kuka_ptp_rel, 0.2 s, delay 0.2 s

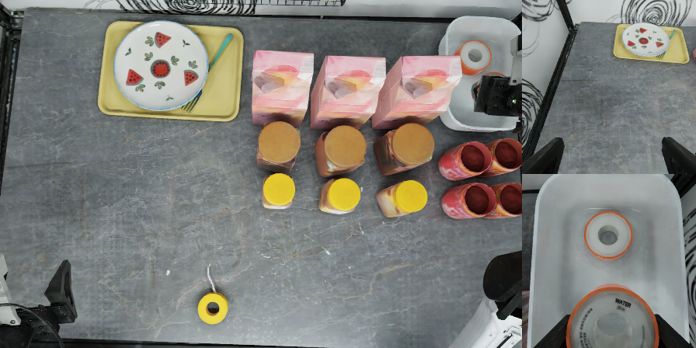R joints -18 141 131 -50 -8 -14, 575 -463 91, 50 -1 -87, -4 -100 -1, 71. L joints 5 38 51 -52 0 0, 220 326 248, 78 8 -62, 10 -99 0, 90. Camera 277 3 865, 15 -1 -99, 2 -100 1

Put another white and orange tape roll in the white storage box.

R: PTP_REL {A1 0.17, A2 2.61, A3 1.22, A4 1.35, A5 0.11, A6 0.14}
R: GRIP(67.1)
L: GRIP(90.0)
